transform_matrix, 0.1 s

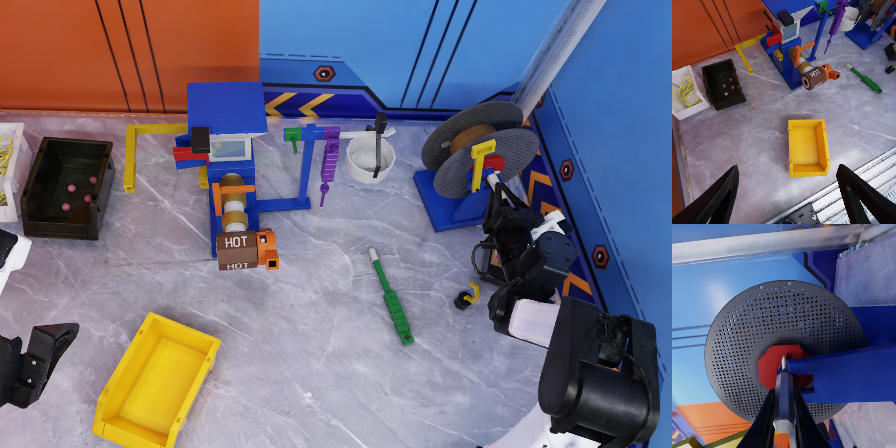R 466 -426 162, 100 -2 -4, -3 10 -99, 16. L 197 220 340, 62 -29 -73, -43 -90 0, 86. Camera 6 2 847, 50 -16 -85, -9 -99 14
right matrix: -0.022 -0.035 0.999 0.466 -0.995 0.098 -0.018 -0.426 -0.098 -0.995 -0.037 0.162; gripper: 0.016
left matrix: 0.661 -0.426 0.618 0.197 -0.308 -0.905 -0.294 0.220 0.684 0.004 -0.729 0.340; gripper: 0.086

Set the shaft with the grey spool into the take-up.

right matrix: -0.015 -0.026 1.000 0.467 -0.996 0.092 -0.012 -0.424 -0.092 -0.995 -0.027 0.156; gripper: 0.001
